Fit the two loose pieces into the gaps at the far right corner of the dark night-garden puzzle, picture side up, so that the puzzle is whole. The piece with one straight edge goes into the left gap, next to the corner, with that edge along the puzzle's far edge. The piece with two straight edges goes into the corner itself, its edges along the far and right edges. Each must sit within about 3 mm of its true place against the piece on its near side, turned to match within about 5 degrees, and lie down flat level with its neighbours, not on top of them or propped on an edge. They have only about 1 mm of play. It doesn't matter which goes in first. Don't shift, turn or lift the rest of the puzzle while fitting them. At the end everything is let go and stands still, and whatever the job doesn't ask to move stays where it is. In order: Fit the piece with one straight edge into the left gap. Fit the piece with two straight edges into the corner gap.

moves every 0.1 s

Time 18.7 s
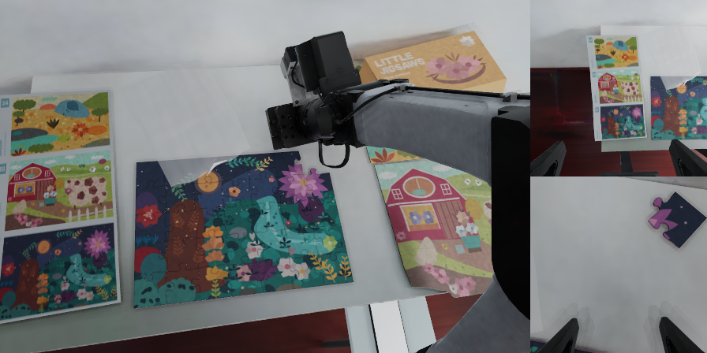C564 R521644344485586549596502528075 L426573291495588547599498513095

R513477562522531502500
R512477560523531501500
R511479556522531500500
R511480550522531499500
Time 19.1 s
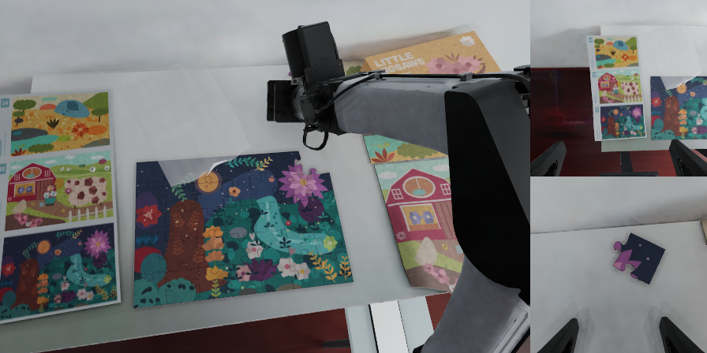C564 R523644357500579562600499502075 L426573291495588547599498513095

R511480546522531499500
R513480541522531498500
R513480538521531497500
R513480533520529497500
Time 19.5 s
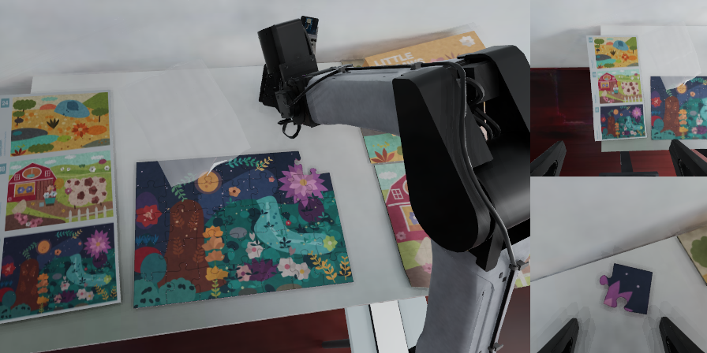C564 R524645366518570569597497477075 L426573291495588547599498513095

R513481528518526497500
R513484521515520497500
R513487517512516497500
R511490512509511497500
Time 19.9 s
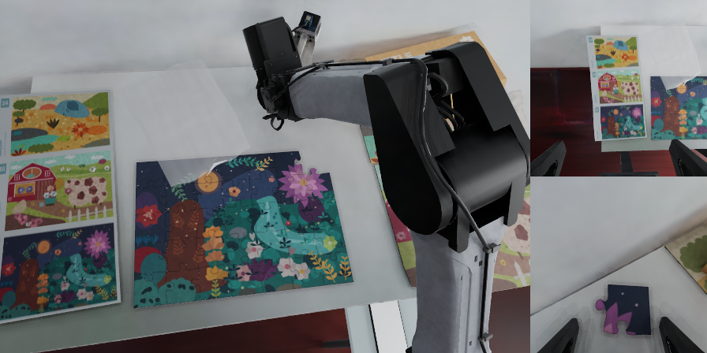C564 R526645371530564571593498462075 L426573291495588547599498513095

R509491511508508498500
R507492509507506498500
R506493509508505498500
R505492510508505498500
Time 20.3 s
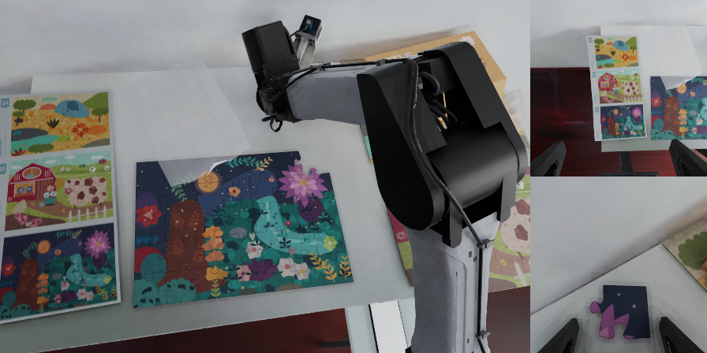C564 R526647371532564570592498460075 L426573291495588547599498513095

R505490510508505498500
R505488509507504498500
R504487509507504499500
R504487509507504499500
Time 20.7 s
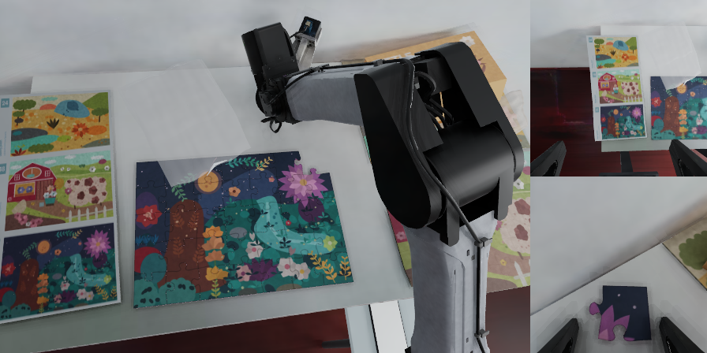C564 R527648371532563570592498460075 L426573291495588547599498513095

R504487509507504499500
R504488508507504499500
R503490507505503499500
R501493505503502500500
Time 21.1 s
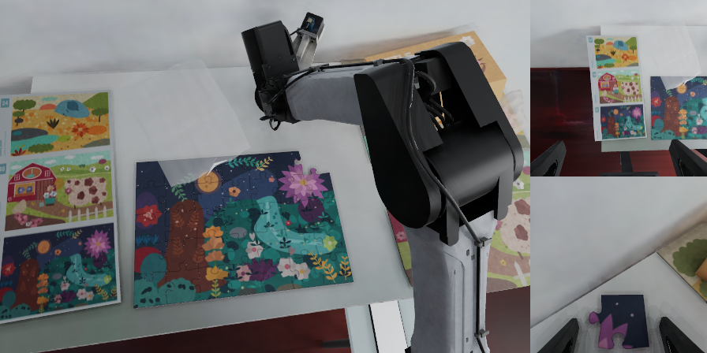C564 R528645373535559572590499457075 L426573291495588547599498513095

R500496503
hold
hold
hold
R500502499
R500502499
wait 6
R502503502
R504504504
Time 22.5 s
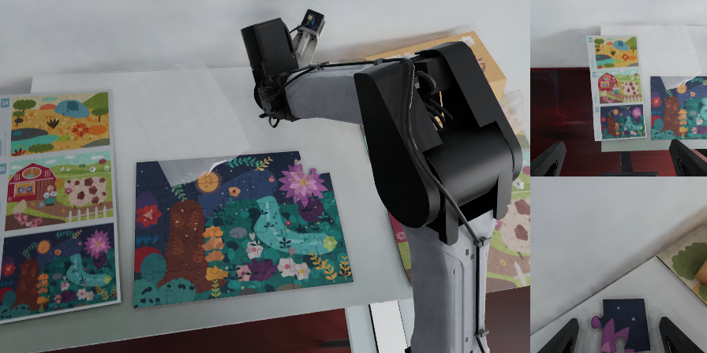C564 R528645373536559573590499456075 L426573291495588547599498513095

R504504504
R502504504
R502504504
R501505504
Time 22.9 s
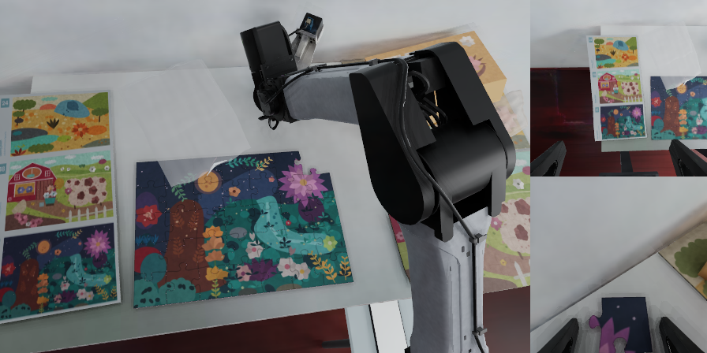C564 R528647373536559572590498456075 L426573291495588547599498513095

R501506504
R501505504
R501503504
R502503503
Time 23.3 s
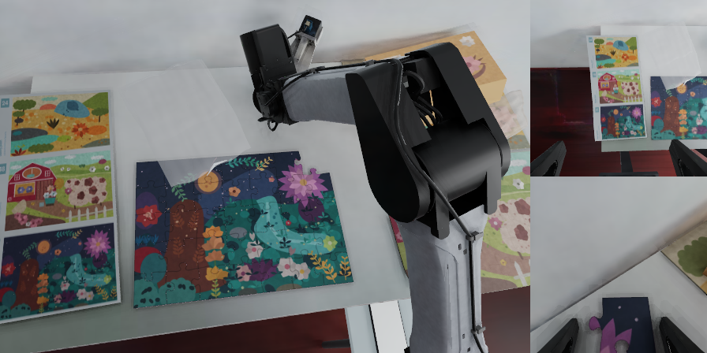C564 R527648374536559572590499456075 L426573291495588547599498513095

R502503502
R502503502
R502503502
R502503502
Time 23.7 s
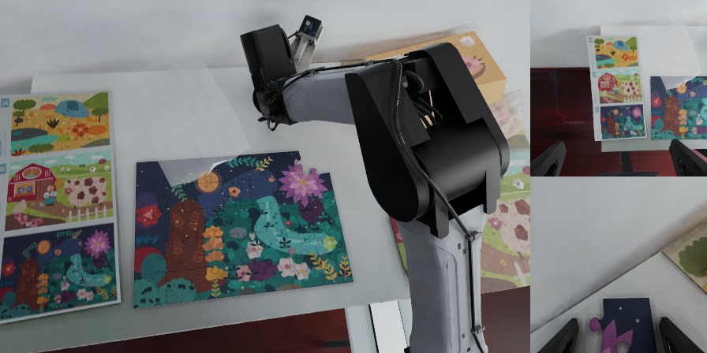C564 R527648374536558573590499456075 L426573291495588547599498513095

R502503501
R502502500
R502502499
R501502499
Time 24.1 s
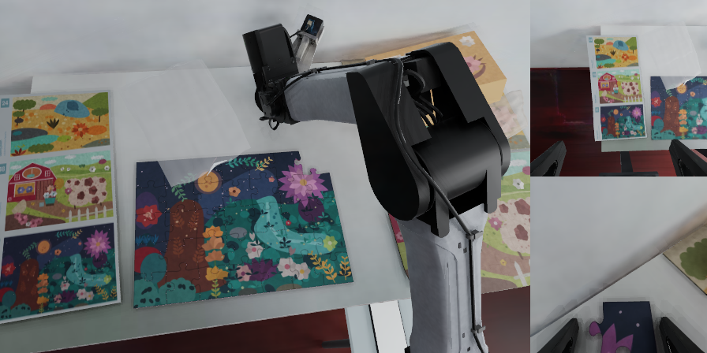C564 R528648375535558573590500457075 L426573291495588547599498513095

R501502498
R501502498
R501502498
R501502498
R501502498
R500502498
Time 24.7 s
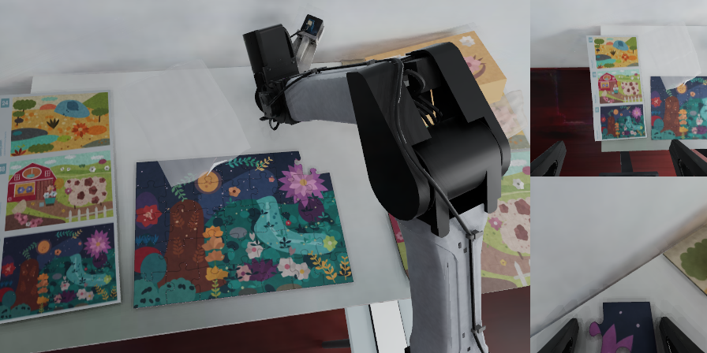C564 R528648375535558573590500457075 L426573291495588547599498513095

R500502498
R501502498
R501502498
R501502498
R501502498
R500502498
R500502498
R501502498
R501502498
R501502498499500499476
R501502498499500499476
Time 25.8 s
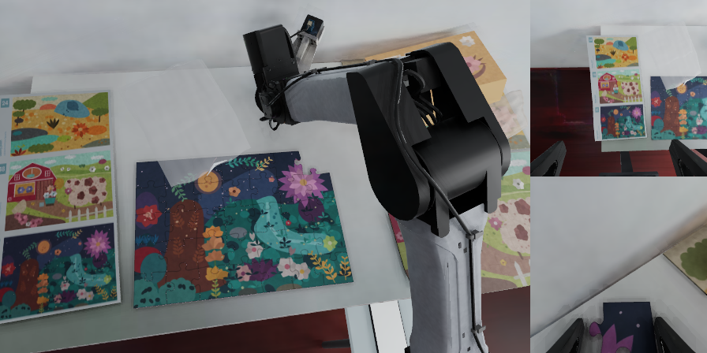C564 R528648375535558573590501457061 L426573291495588547599498513095

R500502498499500499486
R501502498
R501502498
R501501498
R501502498499500499506
R500501498
R501501499
hold
R501494499
R500487499
R501481497
R501475496500499500500
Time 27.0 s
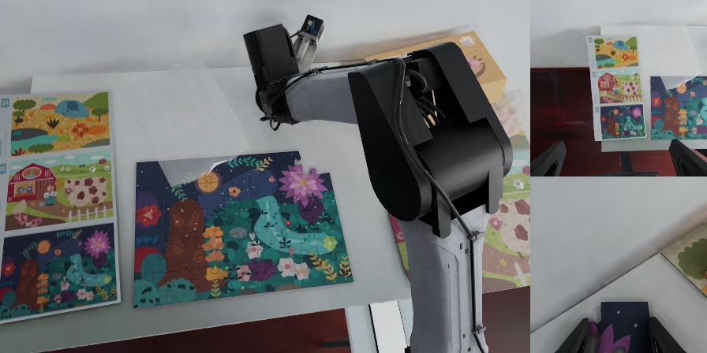C564 R528648374536559572590498457056 L426573291495588547599498513095

R500469491501497500500
R499463487503495502500
R496458481505492503500
R493453479508489505500
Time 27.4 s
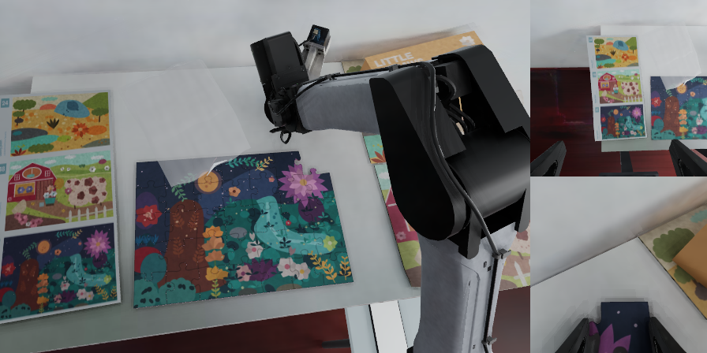C564 R533647363536564568592489461056 L426573291495588547599498513095

R488451479510485507500
R483448481513483509500
R479450496516486510500
R477452496516485511500
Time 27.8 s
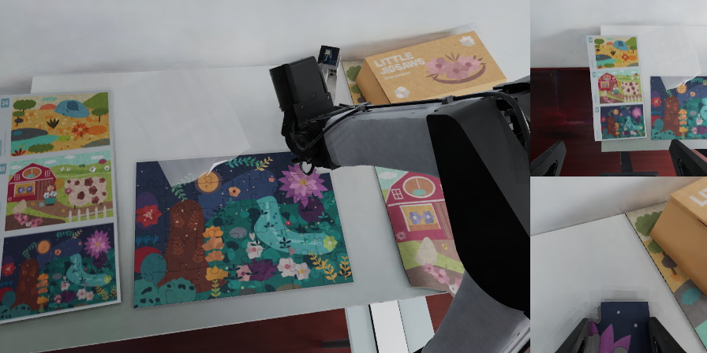C564 R534644350528567569596488474056 L426573291495588547599498513095

R477454492516484511500
R480458495515486510500
R479456494516485510500
R478456493517483511500
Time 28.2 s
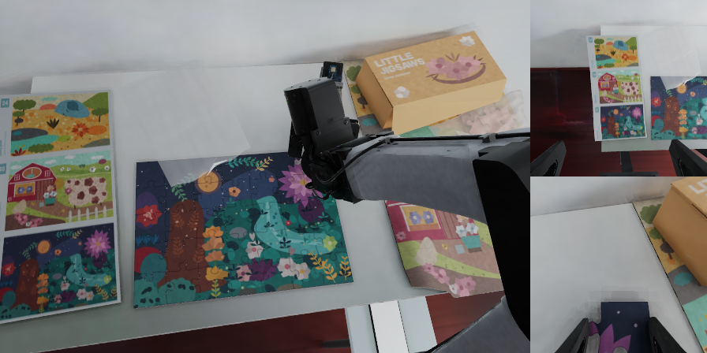C564 R535642340517568571598489486056 L426573291495588547599498513095

R479461485515482511500
R478461488515482511500
R476460502516486511500
R477463506516488511500
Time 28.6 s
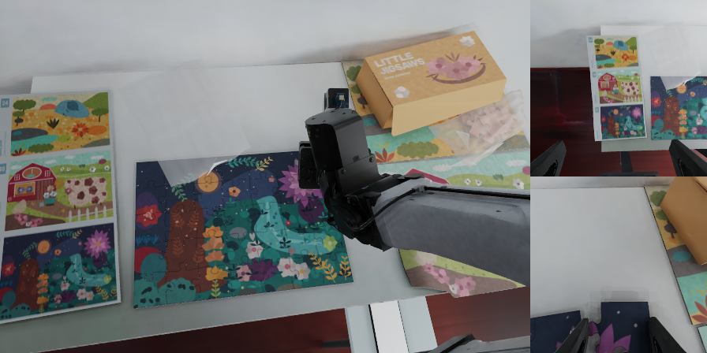C564 R535642329506569572600492500056 L426573291495588547599498513095

R478466507516489510500
R480467506515490510500
R480467510515491511500
R479466514516492511500
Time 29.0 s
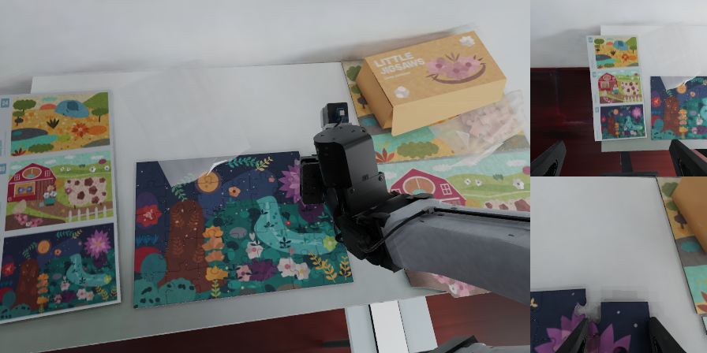C564 R534644324500570572599493508056 L426573291495588547599498513095

R480467516516493511500
R482467518515495511500
R482467521515496511500
R483468523516497510500
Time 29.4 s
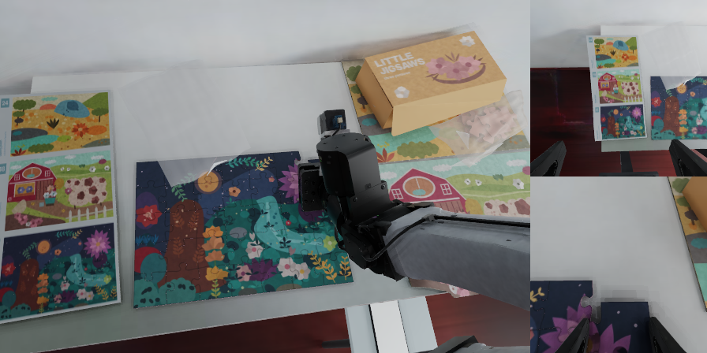C564 R533645323495569572599495512056 L426573291495588547599498513095

R484471523515498510500
R486472522515499509500
R486472522514499509500
R486470521514499509500
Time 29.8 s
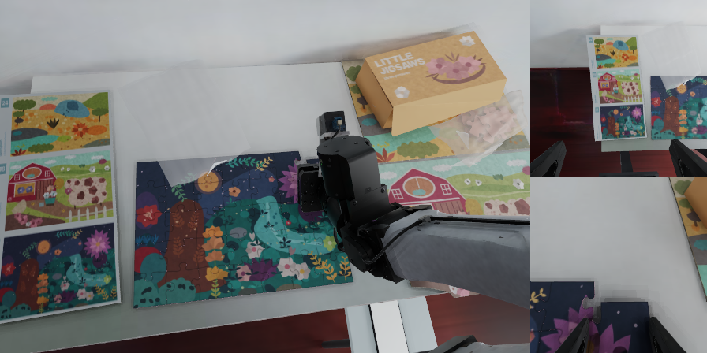C564 R532645323494568573599495512056 L426573291495588547599498513095

R487469522513499509500
R487470521513499508500
R487470521513499508500
R488471520512499508500
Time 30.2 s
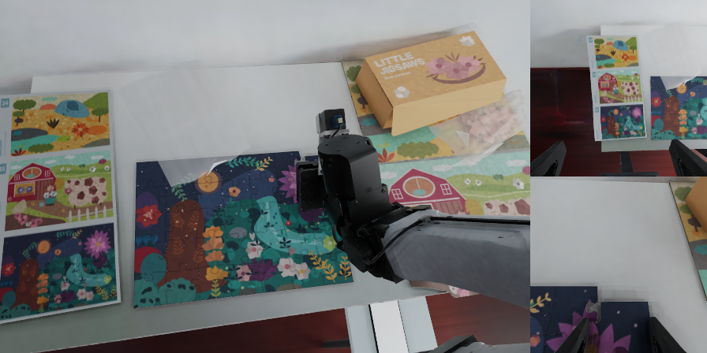C564 R531644324492566575599497513056 L426573291495588547599498513095

R490474518511500507500
R491478515509500505500
R494482511507501504500
R497489506504500502500
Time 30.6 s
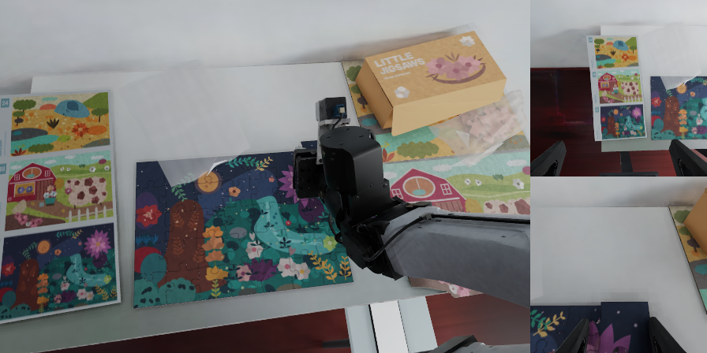C564 R529639328489559580599500514056 L426573291495588547599498513095

R500495502
hold
R500502499
R500502499
R501502499
R501502499
R501502499
R501502499
R500502499
R500502499
R501502499
R501502499
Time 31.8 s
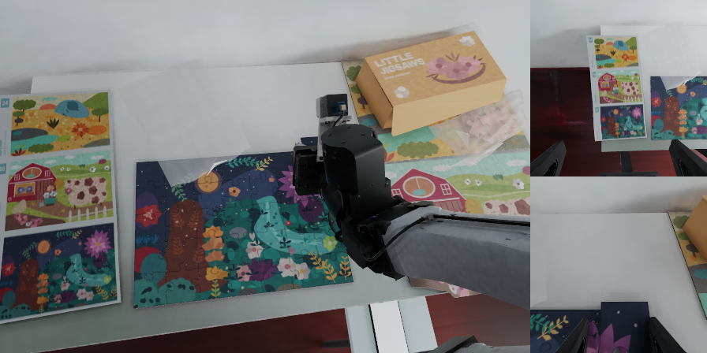C564 R529638329488558580599501514056 L426573291495588547599498513095

R501502499
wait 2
R501505499
R502508499
R502513499
R503516498
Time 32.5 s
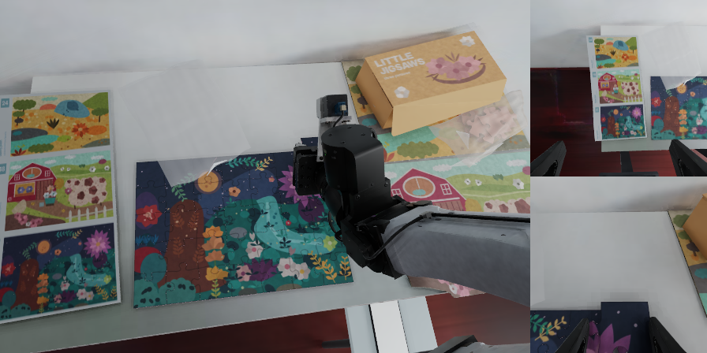C564 R529639329489559580599501513056 L426573291495588547599498513095

R503515497
R502513497
R501511498
R501512498
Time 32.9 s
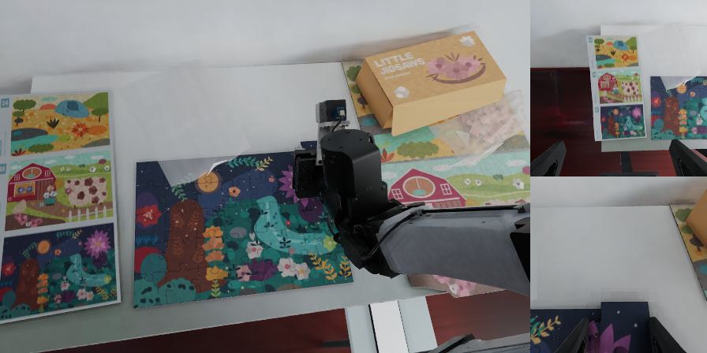C564 R529642329489559580599501513056 L426573291495588547599498513095

R502512497
R502511497
R502510497
R501510496
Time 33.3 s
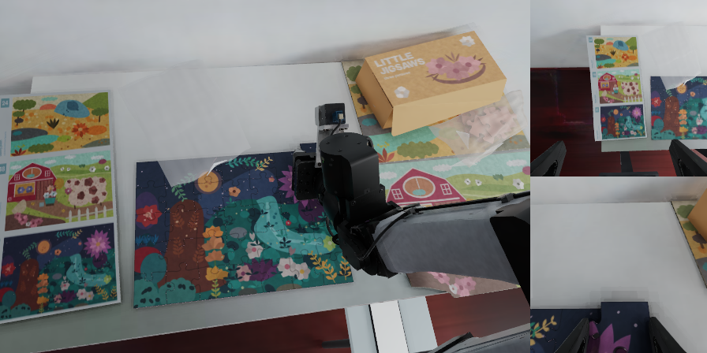C564 R529643329489559580599501513056 L426573291495588547599498513095

R501508496
R501507496
R501506496
R502507496
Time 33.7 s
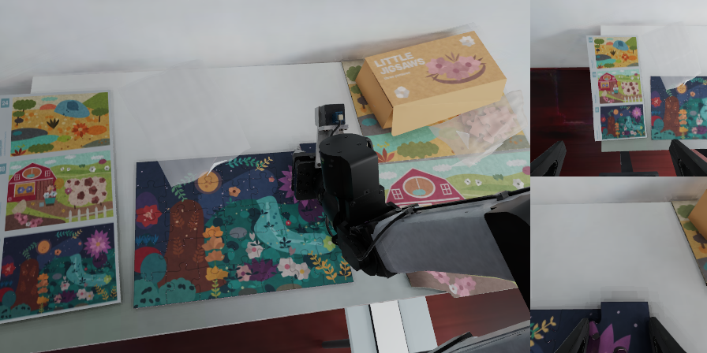C564 R529644329488558580599502513056 L426573291495588547599498513095

R502507496
R501506496
R500503498
hold
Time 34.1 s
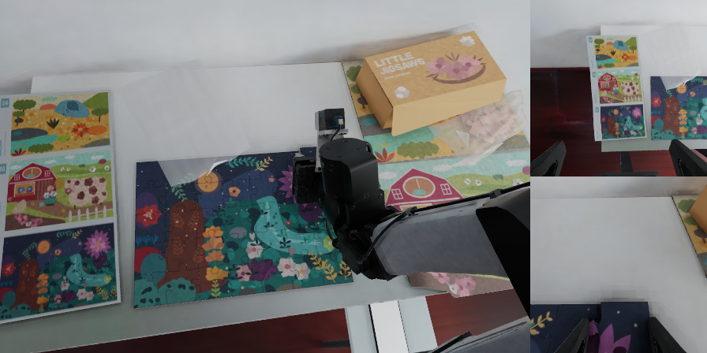C564 R530645328489559580599501513056 L426573291495588547599498513095

hold
hold
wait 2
R501503499
R501505498
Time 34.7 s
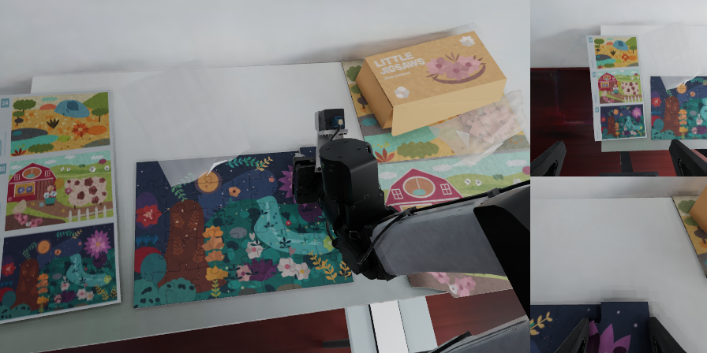C564 R530646328489559580599501513056 L426573291495588547599498513095

R501505499
R500504500
hold
hold
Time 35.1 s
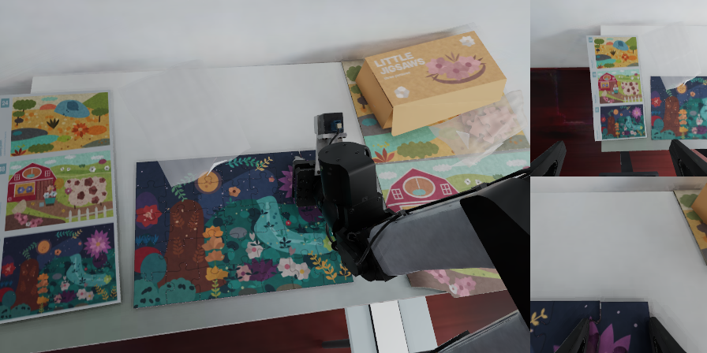C564 R530647328489559580599501513056 L426573291495588547599498513095

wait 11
R499500500
hold
hold
hold
hold
hold
R499500501
hold
hold
R499499502
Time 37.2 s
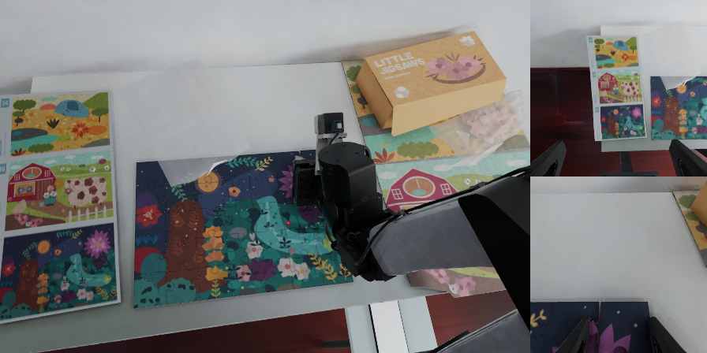C564 R530647328489559580599501513056 L426573291495588547599498513095

R499499502
R498499501
R498499501
R499499501
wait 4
R500500500
R500499500
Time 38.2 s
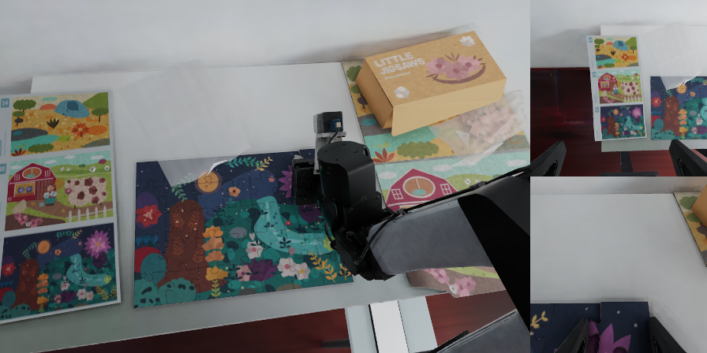C564 R530647328489559580599501513056 L426573291495588547599498513095

hold
R500500499
hold
hold
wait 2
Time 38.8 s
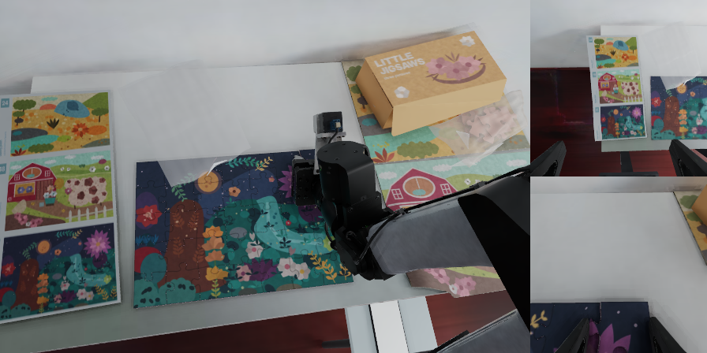C564 R530647328489559580599501513056 L426573291495588547599498513095

R500499500500500500514
R500499500500500500510
R500499500500500500506
hold
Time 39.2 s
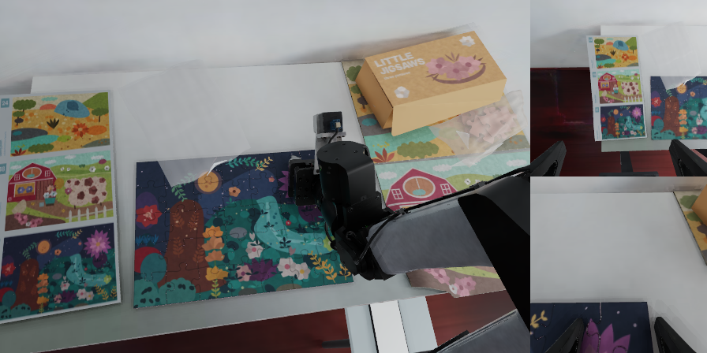C564 R530647328489559580599501513066 L426573291495588547599498513095

hold
hold
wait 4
R500492500
R500485500
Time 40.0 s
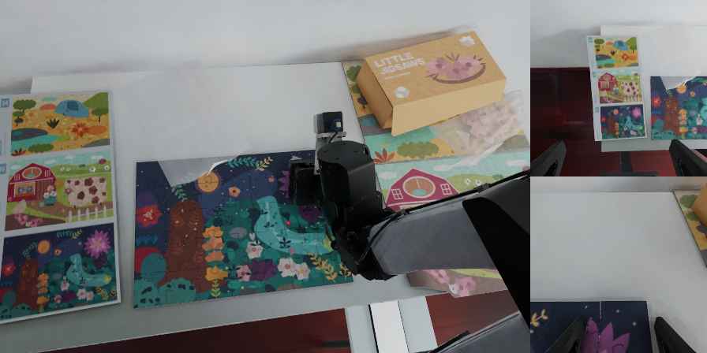C564 R530646328489559580599500513066 L426573291495588547599498513095

R501468499
R502457498
R506447491
R511446484496500499500
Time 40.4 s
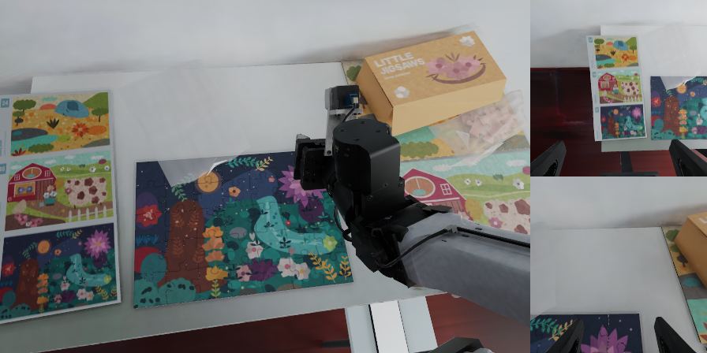C564 R530627329487553584599503513066 L426573291495588547599498513095

R516460475493500497500
R519473471491500496500
R515497477489500495500
R510510485489500496500
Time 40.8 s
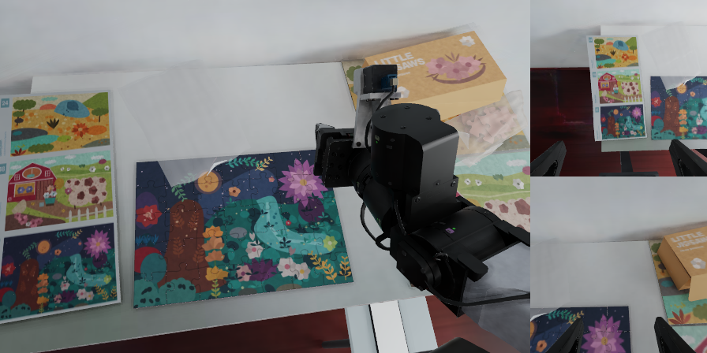C564 R534614322488553584599503512066 L426573291495588547599498513095

R504515493491499496500
R502511497494499498500
R501505500497499499500
R500503502
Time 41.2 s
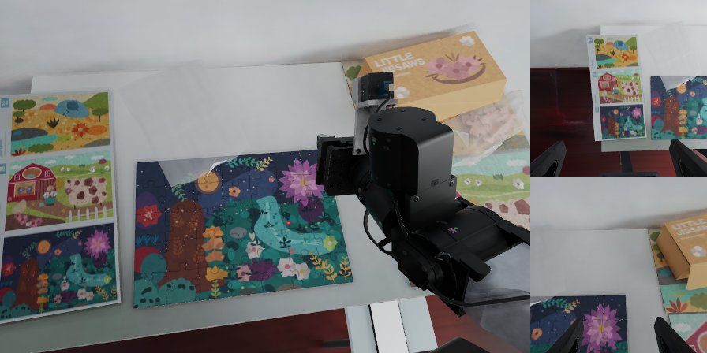C564 R535617320489559580599501512066 L426573291495588547599498513095

R500501502
R499499502
R499499501
hold
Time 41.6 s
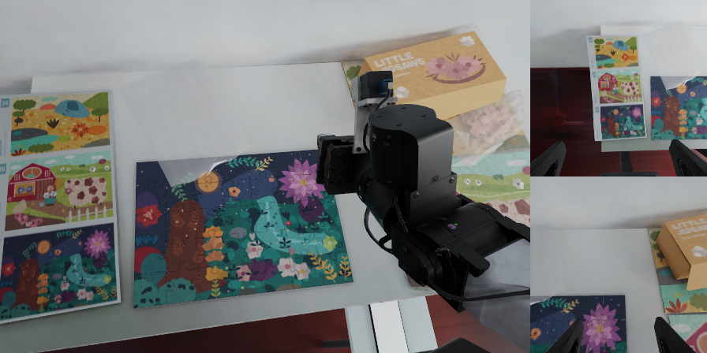C564 R535617321489559580599501513066 L426573291495588547599498513095

hold
hold
hold
hold
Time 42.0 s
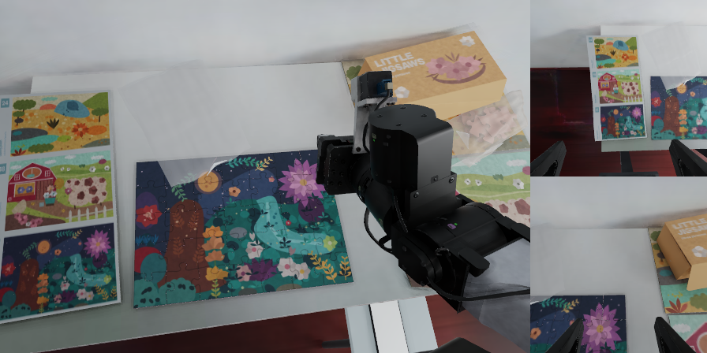C564 R535617321489559580599501513066 L426573291495588547599498513095

hold
hold
hold
hold
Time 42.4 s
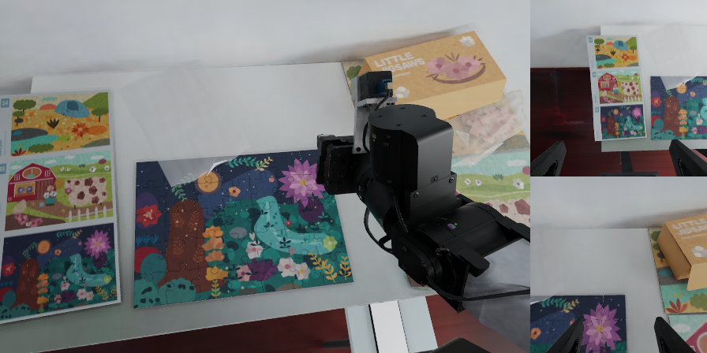C564 R535617321489559580599501513066 L426573291495588547599498513095

hold
hold
hold
hold
